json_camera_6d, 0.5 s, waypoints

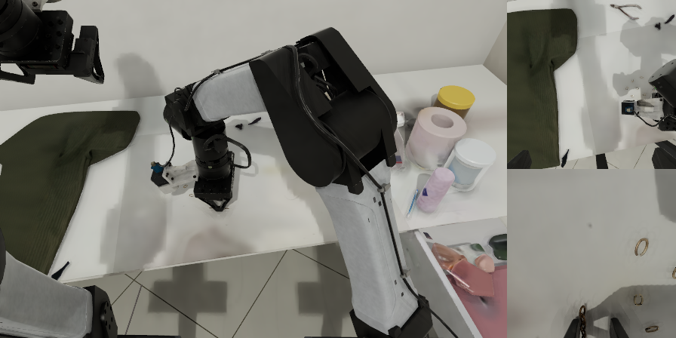R -68 65 687, 2 69 73, 4 -73 68, 24. L -258 -127 468, 2 25 97, 100 1 -2, 94. Camera 560, -1 -68 -73
{"right": {"position": [-0.068, 0.065, 0.687], "rotation": [-0.999, -0.012, 0.043, 0.038, -0.728, 0.684], "gripper": 0.024}, "left": {"position": [-0.258, -0.127, 0.468], "rotation": [0.017, -0.969, 0.248, 1.000, 0.013, -0.021], "gripper": 0.094}}

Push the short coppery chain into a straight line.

{"right": {"position": [-0.068, 0.061, 0.689], "rotation": [-0.999, -0.015, 0.039, 0.038, -0.723, 0.690], "gripper": 0.024}, "left": {"position": [-0.258, -0.127, 0.468], "rotation": [0.017, -0.969, 0.248, 1.000, 0.012, -0.021], "gripper": 0.095}}
